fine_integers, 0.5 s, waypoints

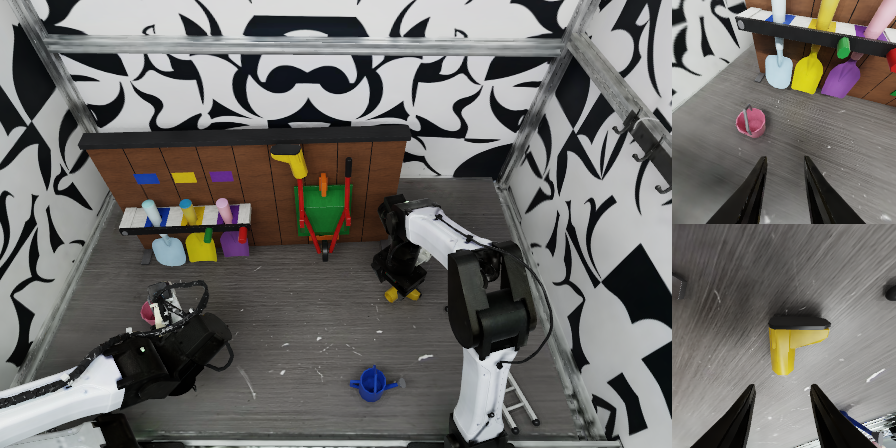R 346 -204 60, -3 4 -100, -76 -64 0, 58. L 234 230 125, 79 28 -54, 37 -93 5, 41. Camera -127 -58 870, 63 -2 -78, 0 -100 2
34612,-20420,5972,-28271,13144,674,5787,23392,23021,12463,-25926,-5283,-14249,4058

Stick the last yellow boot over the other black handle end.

35343,-20839,6432,-28472,13130,165,5904,20816,27687,10003,-24582,-6225,-14051,3534
